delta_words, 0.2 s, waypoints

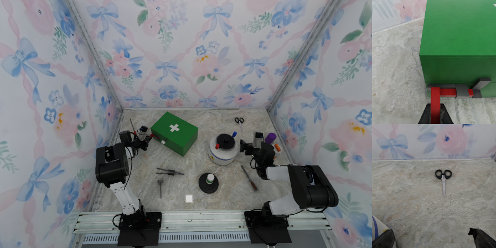R 388 796 492, -5 35 94, 100 3 4, 92. L -225 841 541, 49 47 74, 83 0 -56, 10. Camera 902, 1 79 61, 100 -1 0

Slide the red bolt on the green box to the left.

R right 0 L left 3 down 1 away 3 tipnear 1 close 5
